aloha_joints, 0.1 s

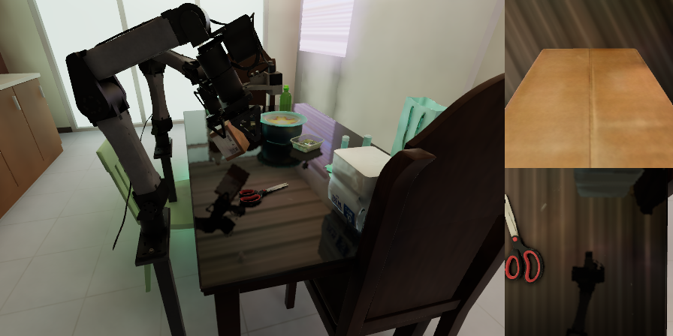R joints -13 76 97 -85 -5 -11, 268 -355 298, 45 -1 -89, -2 -100 0, 92. L joints -46 90 74 -51 -10 -18, 276 69 142, 39 -13 -91, -44 -90 -6, 80. Camera 124 -916 501, 22 85 -47, 97 -26 0
[-0.808, 1.571, 1.291, -0.896, -0.175, -0.310, 0.87, -0.233, 1.322, 1.702, -1.483, -0.079, -0.188, 1.00]

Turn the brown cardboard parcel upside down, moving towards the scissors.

[-0.982, 1.493, 1.140, -0.495, -0.440, -0.464, 0.75, -0.233, 1.322, 1.702, -1.483, -0.079, -0.188, 1.00]
